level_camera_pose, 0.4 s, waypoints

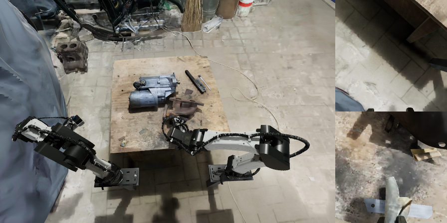R 70 836 314, -16 86 49, 93 -3 37, 12. L -432 808 302, 29 91 31, 75 -1 -66, 29. Camera 900, 1 87 49, 100 -1 0
R518709329484586549593497537012 L392702326529591531575499434029

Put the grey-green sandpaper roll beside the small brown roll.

R474711333461585535566499575000 L392702326529591531575499434028
